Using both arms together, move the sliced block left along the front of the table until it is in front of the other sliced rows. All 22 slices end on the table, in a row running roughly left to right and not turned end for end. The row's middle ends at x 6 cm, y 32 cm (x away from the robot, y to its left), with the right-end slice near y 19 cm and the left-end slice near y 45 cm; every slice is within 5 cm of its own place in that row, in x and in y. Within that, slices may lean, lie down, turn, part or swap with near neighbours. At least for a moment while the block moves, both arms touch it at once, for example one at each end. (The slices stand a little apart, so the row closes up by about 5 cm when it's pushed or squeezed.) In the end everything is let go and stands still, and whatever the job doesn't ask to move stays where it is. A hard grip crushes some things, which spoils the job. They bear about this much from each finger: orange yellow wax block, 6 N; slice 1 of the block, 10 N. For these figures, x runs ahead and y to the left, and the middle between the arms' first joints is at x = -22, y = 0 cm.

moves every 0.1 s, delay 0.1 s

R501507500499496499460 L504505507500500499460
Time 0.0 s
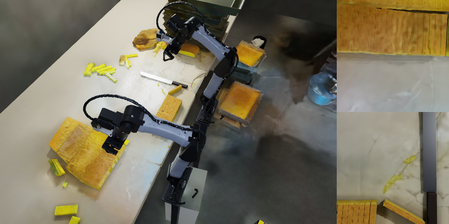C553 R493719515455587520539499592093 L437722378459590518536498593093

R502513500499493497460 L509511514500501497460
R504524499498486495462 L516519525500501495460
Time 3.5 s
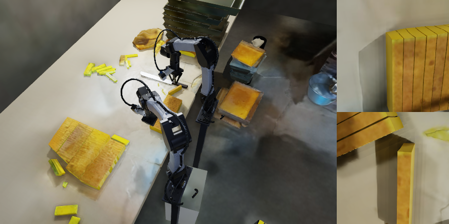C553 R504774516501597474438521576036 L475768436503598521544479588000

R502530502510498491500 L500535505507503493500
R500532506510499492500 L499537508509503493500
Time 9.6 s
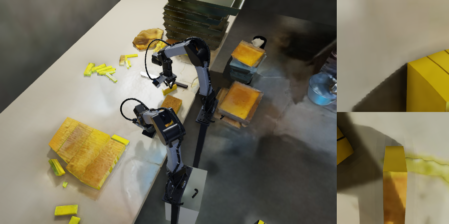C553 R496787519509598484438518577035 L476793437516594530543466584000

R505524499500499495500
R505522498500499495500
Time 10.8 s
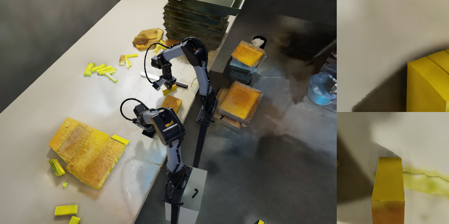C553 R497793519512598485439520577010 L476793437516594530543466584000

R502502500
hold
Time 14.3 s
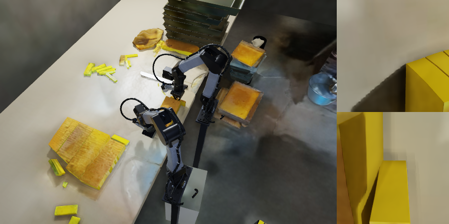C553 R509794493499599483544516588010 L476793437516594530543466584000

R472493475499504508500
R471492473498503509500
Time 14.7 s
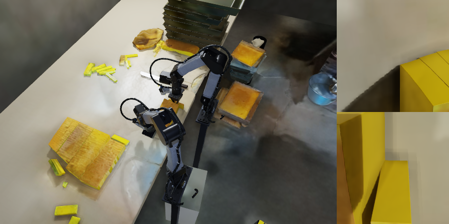C553 R506794487500599487546511588010 L476793437516594530543466584000

R466491466495502510500 L496497491
R464491465494501511500 L492497485
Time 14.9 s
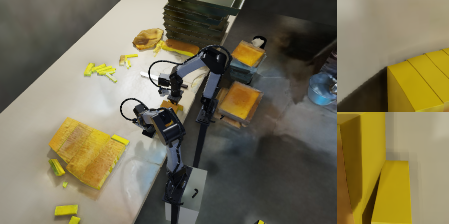C553 R505794484501599489546510588010 L475793436516594529543467584000

R462491463493501511500 L491497480
R460491462492502511500 L490497477
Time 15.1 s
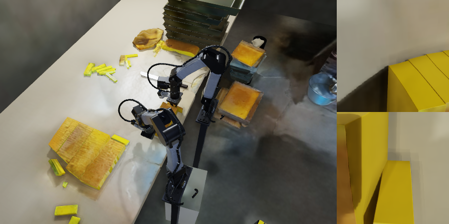C553 R504794480502599489546509588010 L473793434516595528541467585000

R457490460492501511500 L491498475501503500500
R454490457492501512500 L491500472501503500500
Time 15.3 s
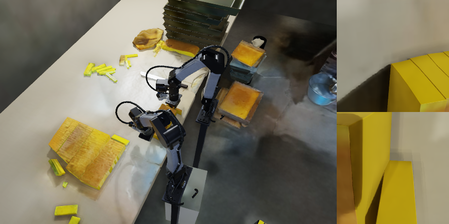C553 R502794476503599490547508588010 L470792430515595529541468585000

R452490454492501513500 L492501470501504499500
R449490450492501513500 L492501467501504499500
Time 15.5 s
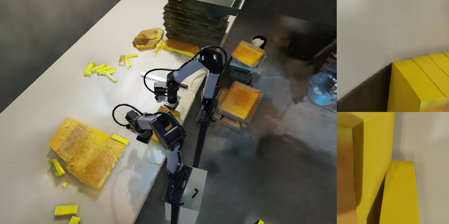C553 R500794472504599490546507588010 L467792426514595529540468586000

R447490447491502514500 L491501465502505498500
R444490444491502514500 L490501462502505498500
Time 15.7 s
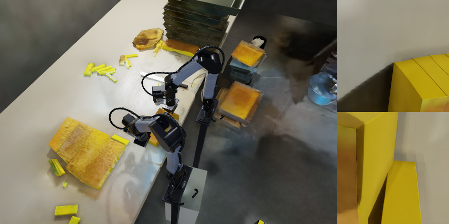C553 R498794467504600491546506589010 L464792421513595529540468586000

R443490441490502515500 L490501460502506498500
R441490439490502515500 L491502459501506498500
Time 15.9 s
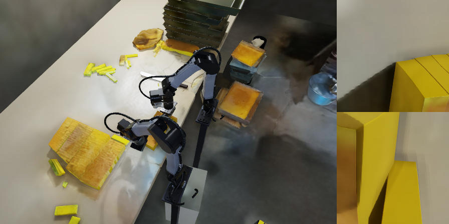C553 R495794461505600492546505588010 L460792415512595530539468586000

R440490437490501515500 L491502458501506498500
R440489436489501515500 L492502458501507498500
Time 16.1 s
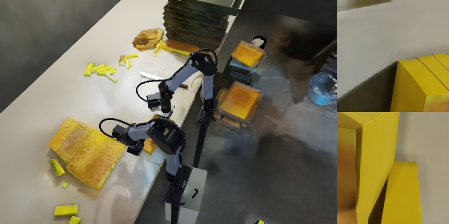C553 R491794455505600493547504588010 L456792408512595530539468586000

R441489434489501515500 L491502458501507497500
R442489434489501515500 L491502460501507497500
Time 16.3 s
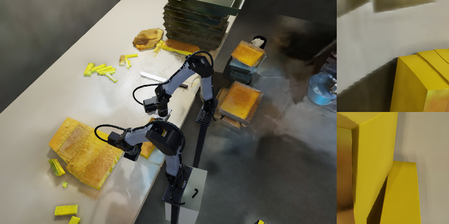C553 R487795449505600493546504588010 L453792401512595530539468586000

R443489433489501515500 L488502461501507497500
R444489432489501514500 L488503461501507497500
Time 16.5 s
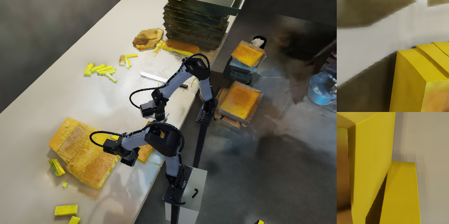C553 R483795443504600493547504588010 L450791394512595530539468586000

R446489432488501514500 L488504461501507497500
R447489431488501513500 L488504460501507497500
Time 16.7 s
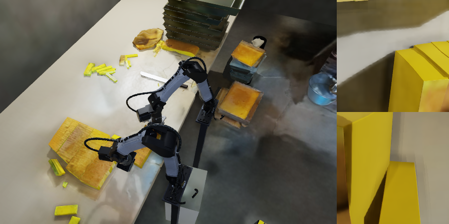C553 R479795436503600493547504588010 L446791387512595530539467586000

R448489431488500513500 L489504460500507497500
R449489431489500513500 L489503460500506497500
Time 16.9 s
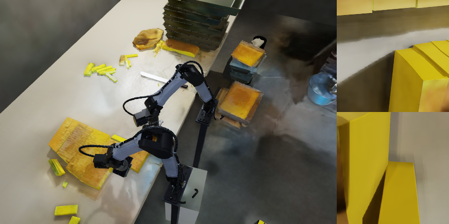C553 R474795430502600493547505588010 L442791380511594531540467586000

R450489431489500512500 L489504460500506496500
R453489432489500512500 L490504461500506496500
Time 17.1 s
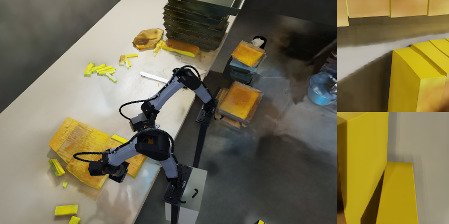C553 R470795423502600493547505588010 L438791373511595530540468586000

R455489434489500511500 L491505462501506495500
R459489439489500511500 L494504465501506495500
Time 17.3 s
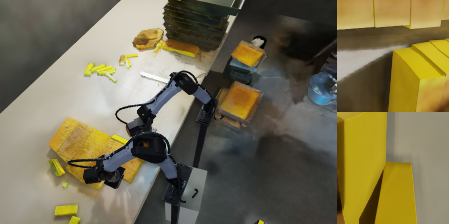C553 R466795416501600493547506588010 L434791366510595530541469586000

R462489443489499511500 L495504468501505495500
R466490448490499510500 L497504473501505495500
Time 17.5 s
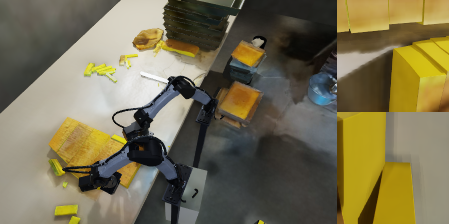C553 R462795410500600492548507588010 L431791360510595530541469585000

R469491451490499510500 L498505476501504495500
R471492455490499510500 L500506481502504494500
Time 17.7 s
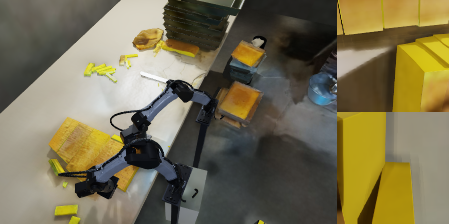C553 R459795406500600492548507588010 L429791355510595529542469585000

R473492457490499510500 L502506483502504494500
R475493461490499509500 L504507488502503494500
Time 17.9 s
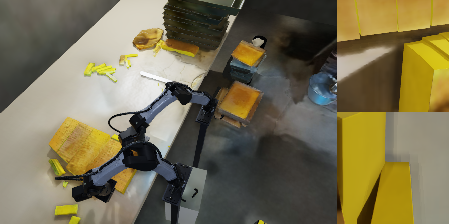C553 R458795403500600492548507588010 L427791351511595529543469585000

R476494463490499510500 L506507491502503495500
R479495466490499510500 L508506496502502495500
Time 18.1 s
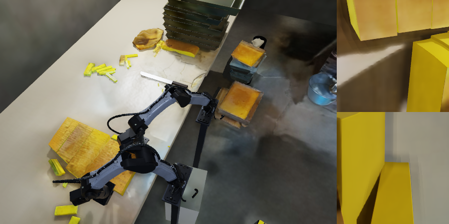C553 R457795402500600492548507587010 L426792349511595529543469585000

R480494468490499510500 L509506499502502495500
R480494469490498510500 L508506500502502495500
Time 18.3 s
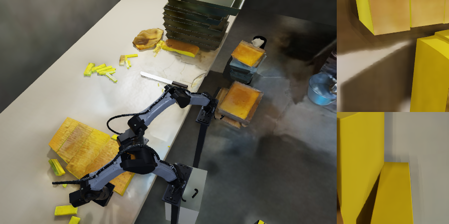C553 R457795402500600493548506587010 L426792348511595529543469584000

R480494468489498510500 L508506501502502495500
R480494468489498510500 L508506501502501495500
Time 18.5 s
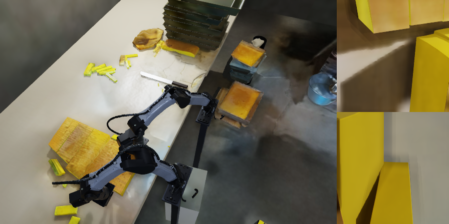C553 R457795402500600493549506587010 L426792348512595529544469584000

R480494468489498510500 L509506501501501495500
R480494470489498510500 L507505501501501496500
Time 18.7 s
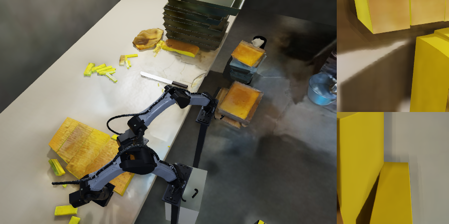C553 R456795401500600493549507587010 L426792348513595530544468584000

R482495474490498509500 L505503501
R484495479491499508500 L503501501
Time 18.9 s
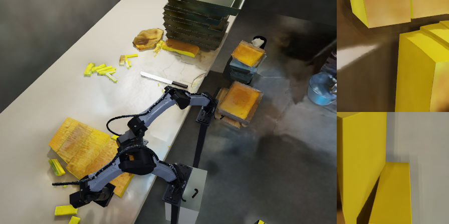C553 R456795399498600491548509587010 L427793348515594530544467584000

R485495484492499507500 L502500501
R487495487494500506500 L502500501
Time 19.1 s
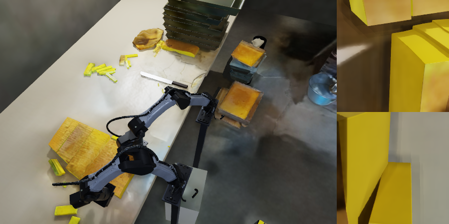C553 R455795397496599489547512588010 L427793348515594530544467583000

R489495491495500505500 L502500501
R491495494497500504500 L502500501
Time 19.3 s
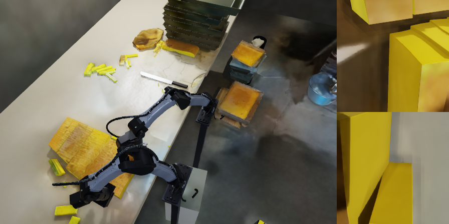C553 R454795395495599486546515587010 L427793348515594530544467583000

R493495496498500503500 L502500502
R495495498 L502500502
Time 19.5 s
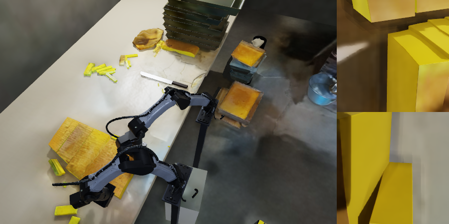C553 R453795394494599485546517587010 L427793348515594529544467584000

R496495499 L502500502
R496496500 L502500502
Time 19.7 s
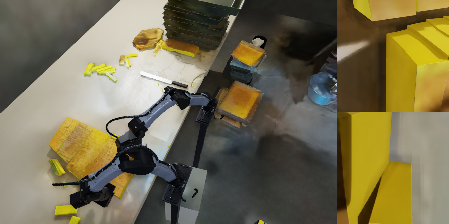C553 R453795394493599484546517587010 L427793348515594529544467584000

R497496500 L502500502
R498496501 L502500502
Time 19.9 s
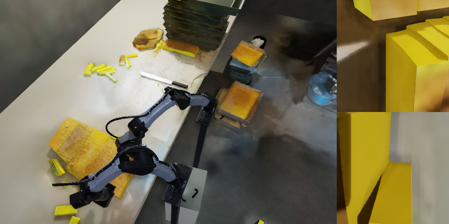C553 R452795394493598484546517587010 L427793348515594529544467584000

R498496501 L502500502
R499497501 L502500502
R499497502 L502500501
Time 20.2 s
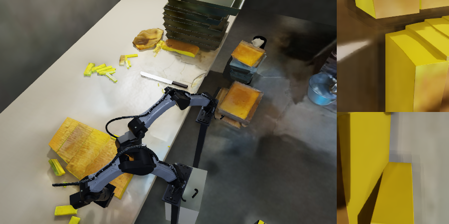C553 R452795393492598484546518587010 L427793347515594529544467584000

R500498502 L502500502
R500498502 L502500502
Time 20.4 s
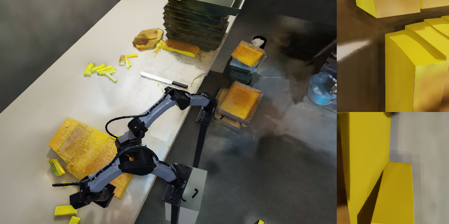C553 R452795393492598484546518587010 L427793347515594529544467584000

R500498502 L502500502
R500499502 L502500502
R500499502 L502500502
R500499502 L501500502
R500499502
R501499502
R501499502
R501499502
R503499506505500500500 L499499497
R505498510509501500500 L497499493
R507499513513501499500 L494499489
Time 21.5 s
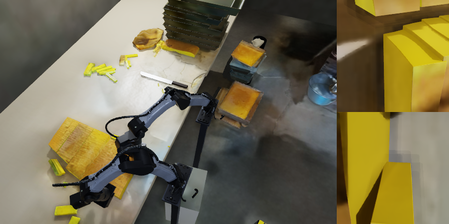C553 R452794394492598485546517587010 L427793347515594530543467584000

R510501515516501498500 L492499487
R512508517517501498500 L490499485
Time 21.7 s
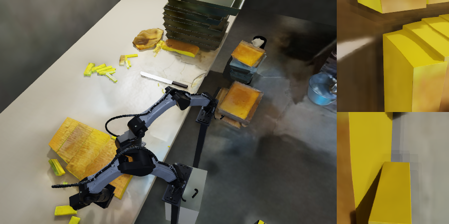C553 R451791394490599488545515588010 L428793347517594531543465583000

R515516520517502497500 L488499483
R516520522516502496513 L487500482498501503500
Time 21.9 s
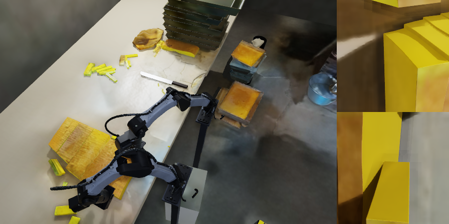C553 R451789394487599492544513589010 L428793346519593533542463583000

R517521523516503494513 L485500481497501504500
R516518522514503494507 L484497481497501505500
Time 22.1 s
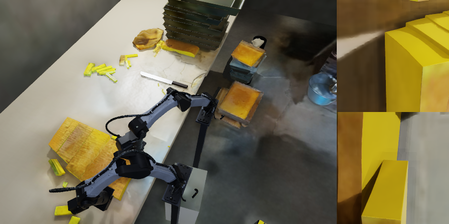C553 R451789395485599496544510589019 L427794345520592533541461583000

R515515519512503495500 L484494481497500507500
R515506518512503497500 L484485482497499509500
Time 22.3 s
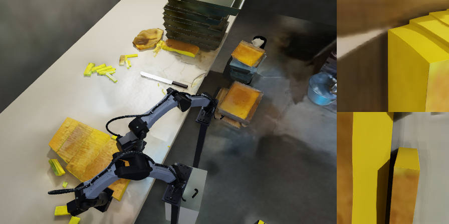C553 R451789396485599498544508589022 L427793344520592534541460582000

R514497518512503498500 L484478483498499510500
R514483518509503502500 L483464485497499513500
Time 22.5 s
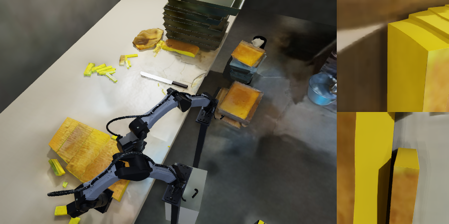C553 R451789396483599500544507589022 L427792343520591536540459582000

R514469518505503505500 L482452486496499515500
R514454520501504509540 L482439487494498518540
